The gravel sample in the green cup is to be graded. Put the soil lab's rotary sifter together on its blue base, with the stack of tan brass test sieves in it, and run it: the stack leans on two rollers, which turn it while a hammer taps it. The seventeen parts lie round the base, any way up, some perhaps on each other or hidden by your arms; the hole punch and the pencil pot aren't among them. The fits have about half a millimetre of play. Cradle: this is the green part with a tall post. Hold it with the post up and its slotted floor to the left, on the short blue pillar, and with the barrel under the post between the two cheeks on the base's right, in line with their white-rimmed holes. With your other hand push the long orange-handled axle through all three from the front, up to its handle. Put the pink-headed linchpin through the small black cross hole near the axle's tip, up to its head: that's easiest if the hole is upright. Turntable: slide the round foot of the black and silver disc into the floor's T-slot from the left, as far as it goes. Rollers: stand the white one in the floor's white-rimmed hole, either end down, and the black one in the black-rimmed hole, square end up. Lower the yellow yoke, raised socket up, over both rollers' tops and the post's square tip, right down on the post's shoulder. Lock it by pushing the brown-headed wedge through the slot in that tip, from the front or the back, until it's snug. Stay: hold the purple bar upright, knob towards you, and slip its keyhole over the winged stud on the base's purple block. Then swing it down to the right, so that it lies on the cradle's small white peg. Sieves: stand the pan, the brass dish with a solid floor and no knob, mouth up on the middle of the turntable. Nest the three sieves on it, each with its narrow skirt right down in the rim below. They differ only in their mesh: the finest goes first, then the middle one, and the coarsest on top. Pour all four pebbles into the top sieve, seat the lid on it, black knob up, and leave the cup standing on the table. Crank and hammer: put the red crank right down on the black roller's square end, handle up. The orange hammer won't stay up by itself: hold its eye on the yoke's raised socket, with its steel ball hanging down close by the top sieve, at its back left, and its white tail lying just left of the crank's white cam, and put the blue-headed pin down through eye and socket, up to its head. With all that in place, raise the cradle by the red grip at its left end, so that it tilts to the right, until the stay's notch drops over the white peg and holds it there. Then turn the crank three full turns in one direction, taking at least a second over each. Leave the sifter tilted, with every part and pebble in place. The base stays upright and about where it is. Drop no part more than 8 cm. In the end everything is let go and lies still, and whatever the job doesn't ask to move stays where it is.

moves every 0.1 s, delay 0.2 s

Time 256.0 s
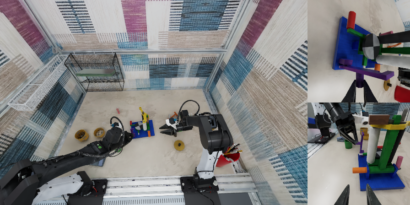C551 R508676332402515490490501599025 L465679326548565559569431521011

L500500499504504499490
L501499500503503499490
hold
hold
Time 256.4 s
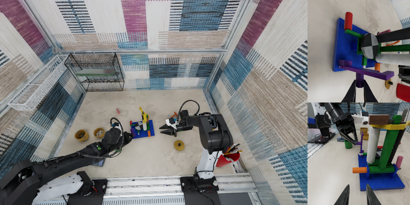C551 R508676332402515490490501599025 L464679325550563560570430515011

hold
L500501500500501503490
L500503499500502508490
L501503499500502512490
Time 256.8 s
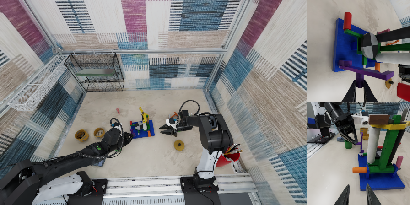C551 R508676332402515490490501599025 L464679325550563560570430514011

L502503500499502515490
L502503500498501516490
L502504500498500516490
L502503500498499516490
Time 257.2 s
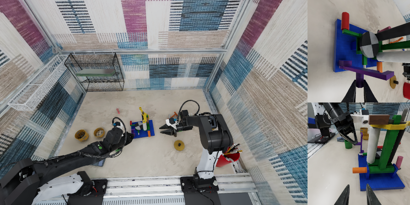C551 R508676332402515490490501599025 L465680325546566559576436512011

L502503500497499516490
L502503500497499516490
L502503499497499516490
L502503499497499516490
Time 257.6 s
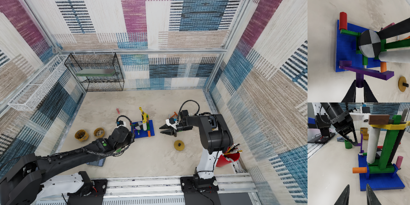C551 R508676332402515490490501599025 L467680326536573558584448513011

L502503499497499516490
L502503499497500516490
L501503499497500516490
L501504499497500516490
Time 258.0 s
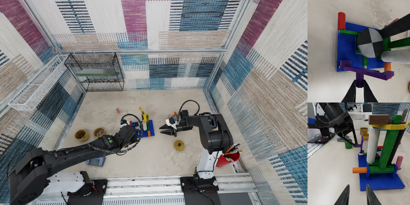C551 R508676332402515490490501599025 L468680326525579556591461514011

L501504499497499516490
L501504499498499516490
L502503499498499516490
L501503499497499515490
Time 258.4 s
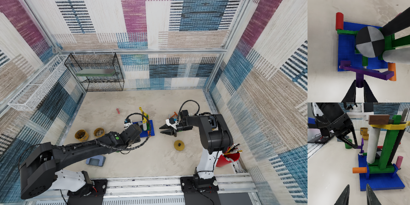C551 R508676332402515490490501599025 L470681326513583554596476514011

L501503499497498515490
L500503499497498514490
L500503499498498515490
L502503500498498513490
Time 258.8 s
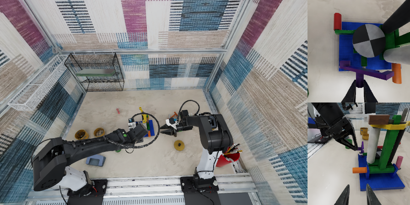C551 R508676332402515490490501599025 L471682326503585552598489514011

L503503500499499511490
L504502501499499509490
L503501500500499506490
L502500501500498503490
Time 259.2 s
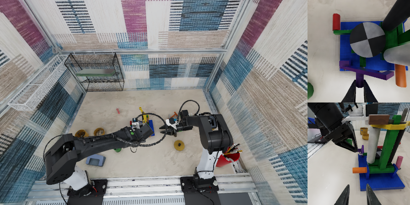C551 R508676332402515490490501599025 L472683326492586550599501514011

hold
L503500501
L503500501
L503500501
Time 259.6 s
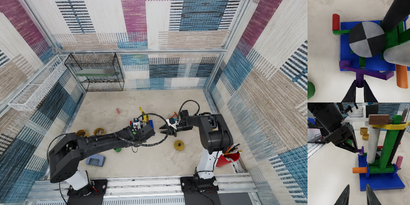C551 R508676332402515490490501599025 L472683326490586550599504514011

L503499501
L502499501
L502499501
L502499501
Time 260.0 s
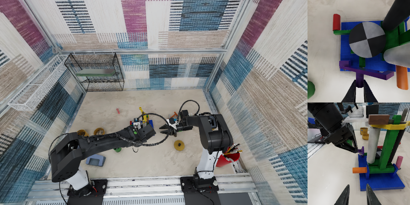C551 R508676332402515490490501599025 L473683327488586550599505515011

L502499501
L502499500
hold
L501499500500501500514
L501499500500501500513
L501500500500501500511
L506501495497502497500
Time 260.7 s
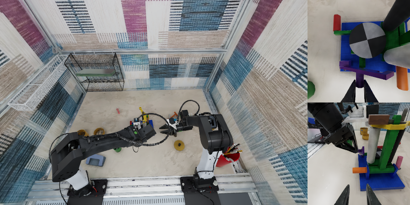C551 R508676332402515490490501599025 L472683327487585551599506516017

L507502493496502497500
L506502493496502497500
L506502494496502497500
L505502495497502497500
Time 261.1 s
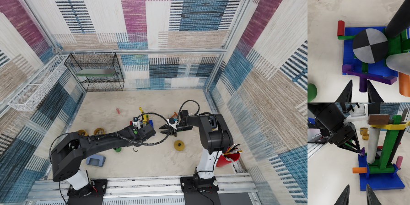C551 R508676332402515490490501599025 L471683328486584553598506517023

L504501496498501498500
L503500497
L501499499
hold
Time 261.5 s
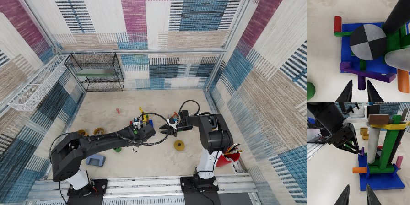C551 R508676332402515490490501599025 L472683327487585550599505516023

hold
hold
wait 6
R512503500499500492540 L499489493500499501500
R523506500497500484540 L498479485499499502500
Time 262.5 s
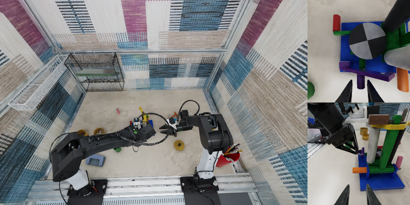C551 R508676332402515490490501599025 L473684327488586550599505516023

R534506503497501478540 L501470481500499501500
R538508501495501476527 L502465481501499500500
R539509497494501474518 L497476488
R540507498495501474505 L493489494500497502500
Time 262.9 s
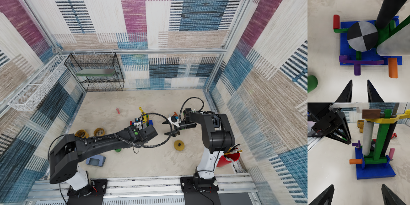C551 R517676336405530494494503600086 L476676322490586550599503513023

R541504500496501474500 L489499498500497503500
R543503503497501474500 L490500500500497503500
R543503503496501473500 L492500501501498502500
R543503502496501473500 L493500501501498502500
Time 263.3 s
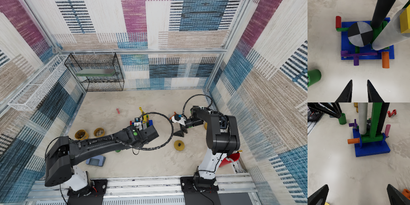C551 R528678337413550496499506600090 L476673321490586550599503514023

R544503502496502473500 L494500501
R545502502495503473500 L495500500
R546502503495504473500 L496500500
R546501503495504473500 L497501499
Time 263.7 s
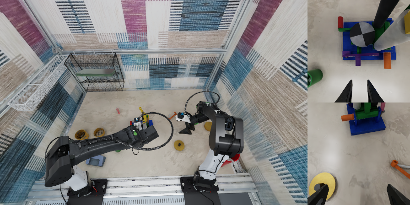C551 R541679340428570497503507600090 L475673321489586550599504515023

R546501504496504473500 L498501499
R547500504496504473500 L498502499
R547499505496505473500 L499502499
R548499505496505473500
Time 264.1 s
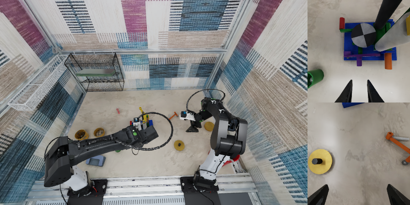C551 R554680343448585498508507599090 L475673321488585551599504515023

R548500505496505473500
R549501505496506473500
R549502505495506473500
R549503506495506473500
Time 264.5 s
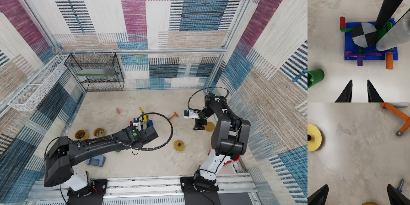C551 R567679346470596500514505599090 L474673321488585551599505515023

R549504507495506474500
R549506507495506474500
R547508508496505475500
R543508509497505478500
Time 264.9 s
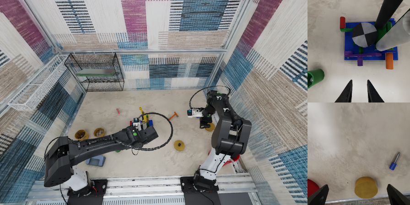C551 R580678348494600499519502598090 L474673321488585551599505515023

R536507510499504481500
R530509509499503485500
R524511508500502489500
R520513507499502491500
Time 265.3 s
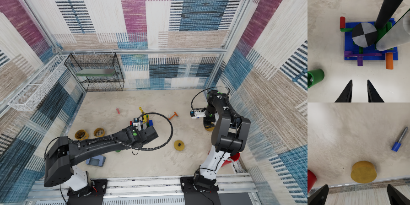C551 R590680348513599495523502597090 L474673321488585551599505515023

R517514506499502493500
R515515504498502494500
R513515502498502494500
R513515501498502494500
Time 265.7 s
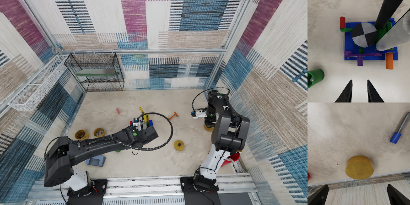C551 R594682350519598496524499597090 L474673321488585551599505515023

R512516500498502495500
R510515501498501496500
R508513501498501497500
R507511500498501497500
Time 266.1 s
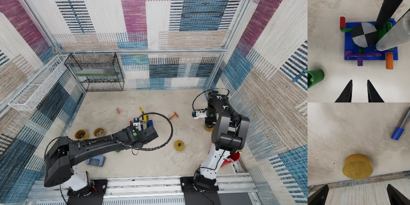C551 R597684350522597496525498597090 L474673321488585551599505515023

R505510500498501497500
R505510499498501498500
R505509499498501498500
R504508499
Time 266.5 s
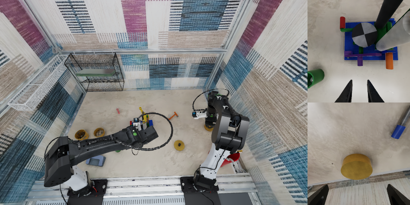C551 R597684351523597496525498597090 L474673321488585551599505515023

R503505500
R502502500
hold
hold
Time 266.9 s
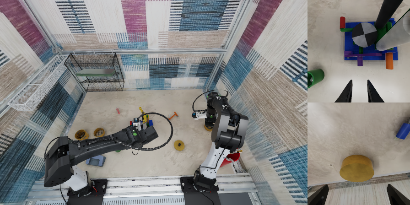C551 R598687350524597494526499597090 L474673321488585551599505515023

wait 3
R502507500
R505514500500499499500
R506520499
R506520499
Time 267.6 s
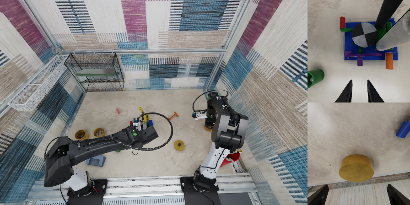C551 R599687350525597494526499597090 L474673321488585551599505515023

R505515501
R505511503
R504509504
R504509503
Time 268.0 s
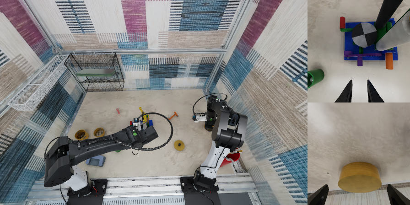C551 R600694349525597493527500596090 L474673321488585551599505515023

R503509501
R503509500
R502509500499498500500
R502507501
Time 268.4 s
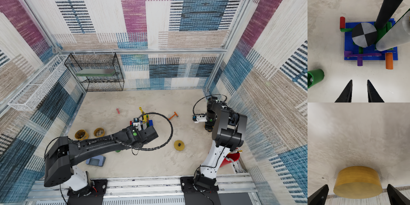C551 R601696349525597494527499596090 L474673321488585551599505515023

R501504501
hold
hold
hold
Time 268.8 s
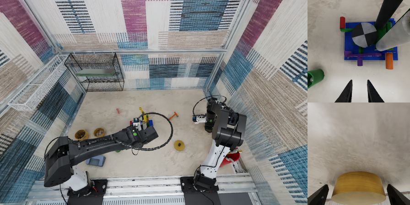C551 R601698349525597493528499596090 L474673321488585551599505515023

R500500500500498500460
R500500500500498500460
R500500500500498500460
R500499500500499500460
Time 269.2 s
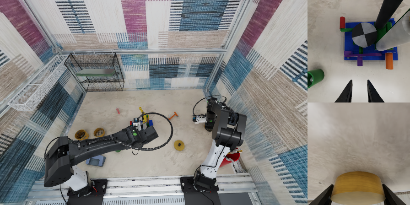C551 R602698349525597494527499596071 L474673321488585551599505515023

R500500500500499500460
R500500500500500500460
hold
hold
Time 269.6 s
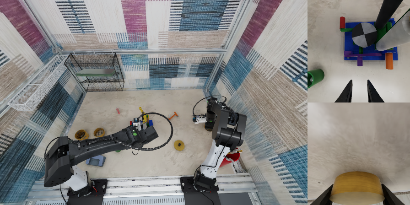C551 R602698349525596494525500597070 L474673321488585551599505515023

R499500500
hold
R496485498500501502490 L495495502497505496540
R492471497500501504490 L489490504495511491540
R492469497500502504490 L490489504496511491540
R484462501504503508490 L486481507496513487526
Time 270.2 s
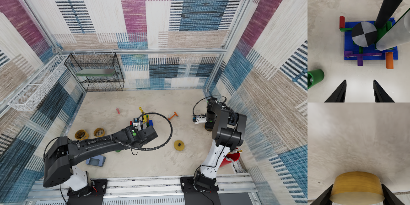C551 R601698349525597493525500597070 L473673321490586550599504514052

R477456506509505512490 L483479509495516484516
R468452508513508517490 L477476510494518481500
R461452508515509520490 L479470512495519479500
R456454508515510522490 L492469511495522477500
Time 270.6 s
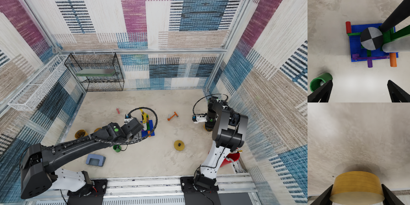C551 R597693347517598492527503596070 L464667323505589545599492506087

R453456507515510524490 L498472510495523477500
R451458506514510525490 L505471511495524477500
R450459505514510526490 L511464512496524476500
R449460504514510527490 L518457513498523474500
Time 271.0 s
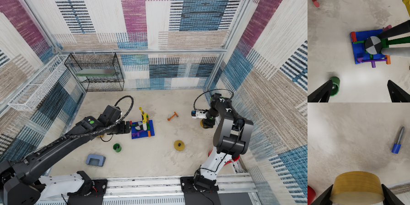C551 R587683348498600504535497594070 L454659328527588539596472497087

R448461504514510528490 L522460513497523475500
R447460506515510528490 L526464512495522475500
R446458508516510528490 L529464512495521475500
R446456511517509528490 L535462513495520474500
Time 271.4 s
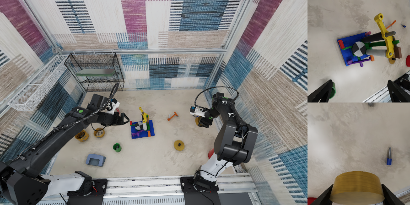C551 R574675348475595516546497589070 L455647335554579528584449482087

R447454513518509529490 L538461512495520474500
R450454514518509528490 L542462513496519475500
R453454514518509527490 L542464513496517476500
R462458515516507523490 L534471509497514481500
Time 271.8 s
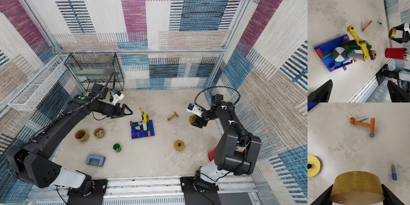C551 R561668347457585529555500583070 L465638341573567514568431473087

R464457515516506522490 L536472508497513482500
R465457515516505522490 L540472507497513482500
R465457513516504521490 L542473508497513482500
R462452513517505522490 L543474509496512482500
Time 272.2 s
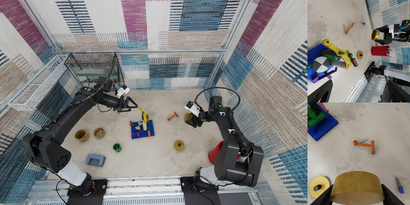C551 R554664348448576539562502579070 L473632345582557506556423470087

R460448514519505524490 L543474510496512482500
R465451513518504521490 L536477509497510485500
R464448513519504522490 L524482505498507488500
R462444513521505524490 L512488501498505492500
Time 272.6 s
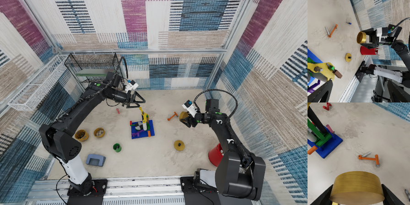C551 R543659348439562550567507573070 L486626349589544495540415467087

R457440510523506526490 L507490500499504493500
R455435510524506528490 L507491501500503494500
R458429512526507528490 L506493501500503495500
R462427514527509528490 L506494502500503495500
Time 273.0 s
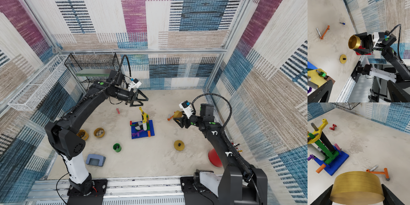C551 R534655348434548558571513570070 L487624349591542493537413468087

R464426512527510529490 L505495502500503496500
R476430511524508523490 L504497502500502497500
R478427509525509524490 L502498500
R476427507526509525490
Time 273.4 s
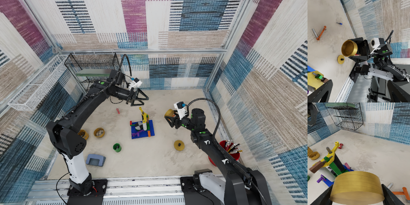C551 R521650348430528566572521566070 L489623349592538491534412467087

R471432503525509526490
R476439502522506523490
R484439504520507522490
R489438504520507521490
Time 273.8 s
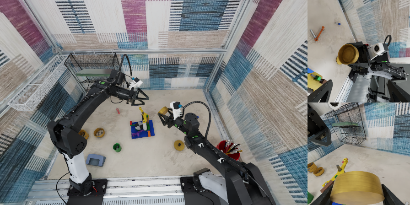C551 R511644349431511572572525565070 L489622349592537490532411467087

R489440501519507520490
R490445498518504517490
R493449498516503516490
R495452498515503515490
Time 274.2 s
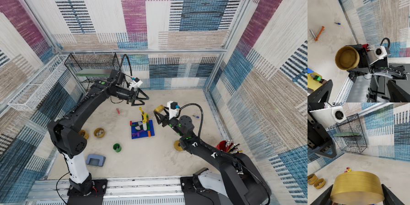C551 R506640350435500576573528563070 L489622349592537490532411467087

R493455497514502514490
R492456496514501514490
R492455496514500514490
R493455496514500513490
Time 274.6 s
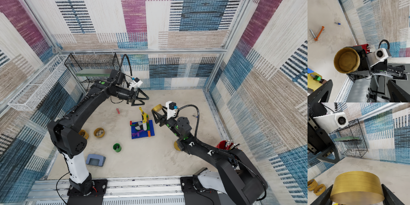C551 R503638350437495577573530561070 L489622349592537490532411467087

R495454495514500513490
R497453495514500512490
R499454496513500512490
R499455496513500511490
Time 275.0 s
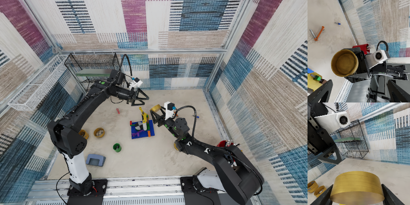C551 R501639350437494578573531561070 L489622349592537490532411467087

R499456496513500511490
R499456495513499511490
R499458496512499510490
R500463497511499509490
